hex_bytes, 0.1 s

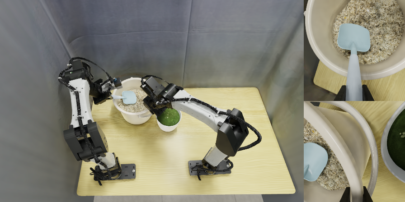R -23 768 415, -32 91 27, 67 42 -62, 15. L -211 720 455, 39 87 28, 32 16 -93, 21. Camera 941, -1 86 51, 100 1 0

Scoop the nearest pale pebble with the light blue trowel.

800800800800800800E2481980A8267D8817818FFF
